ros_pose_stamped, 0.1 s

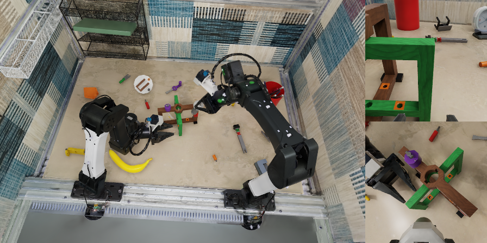R 303 -83 233, 20 65 -73, 81 -53 -26, 36. L 269 34 61, 20 -97 -11, -98 -21 3, 34. Camera -184 -28 946, 49 1 -87, 6 -100 2
right_pose: {position: {x: 0.3026, y: -0.0834, z: 0.2329}, orientation: {x: -0.840, y: -0.401, z: -0.247, w: 0.271}}
right_gripper: {position: 0.0360}
left_pose: {position: {x: 0.2689, y: 0.0336, z: 0.0613}, orientation: {x: 0.586, y: -0.460, z: 0.510, w: 0.430}}
left_gripper: {position: 0.0335}

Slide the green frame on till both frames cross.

right_pose: {position: {x: 0.3026, y: -0.0833, z: 0.2331}, orientation: {x: -0.840, y: -0.401, z: -0.247, w: 0.271}}
right_gripper: {position: 0.0000}
left_pose: {position: {x: 0.2689, y: 0.0327, z: 0.0738}, orientation: {x: 0.571, y: -0.469, z: 0.523, w: 0.424}}
left_gripper: {position: 0.0340}
